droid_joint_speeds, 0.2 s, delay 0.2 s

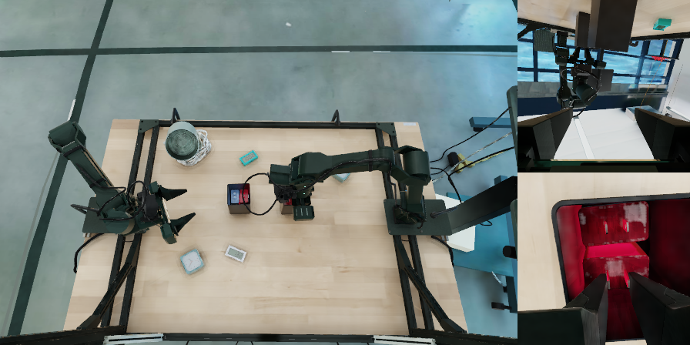R joints -5 113 84 -60 0 -10, 43 -99 82, 0 0 -100, 100 6 0, 15. L joints -51 30 0 17 -75 -21, -10 243 181, 40 -92 -6, 91 40 -14, 80. Camera -302 38 1056, 41 -1 -91, 0 -100 1

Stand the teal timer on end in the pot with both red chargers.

[0.00, 0.00, 0.00, 0.01, 0.00, 0.00, 0.63, 0.00, 0.00, 0.00, 0.00, 0.00, 0.00, 0.00]
